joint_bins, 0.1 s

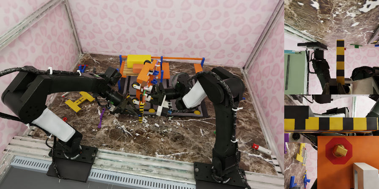R joints 31 118 46 79 -76 -88, 243 39 162, -31 95 4, -3 -5 100, 31. L joints -27 75 41 -29 53 -117, 168 61 128, -15 -82 -55, 98 -19 2, 12. Camera -278 -32 746, 67 10 -74, 15 -99 0

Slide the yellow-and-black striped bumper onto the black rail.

128 128 128 128 128 128 0 128 128 128 128 128 128 0
